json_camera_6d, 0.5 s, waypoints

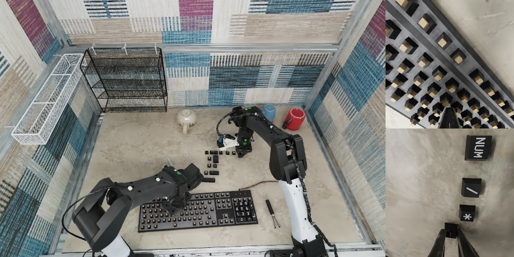R 223 119 1029, 1 71 70, 4 -70 71, 15. L -56 316 865, 0 65 76, 66 -57 49, 0. Camera 899, -2 -63 -78
{"right": {"position": [0.223, 0.119, 1.029], "rotation": [-0.999, -0.016, 0.036, 0.036, -0.701, 0.712], "gripper": 0.015}, "left": {"position": [-0.056, 0.316, 0.865], "rotation": [-0.753, -0.499, 0.429, 0.658, -0.575, 0.486], "gripper": 0.000}}

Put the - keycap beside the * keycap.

{"right": {"position": [0.227, 0.106, 1.042], "rotation": [-0.999, -0.013, 0.039, 0.035, -0.749, 0.661], "gripper": 0.000}, "left": {"position": [-0.051, 0.322, 0.879], "rotation": [-0.748, -0.504, 0.432, 0.663, -0.586, 0.465], "gripper": 0.000}}
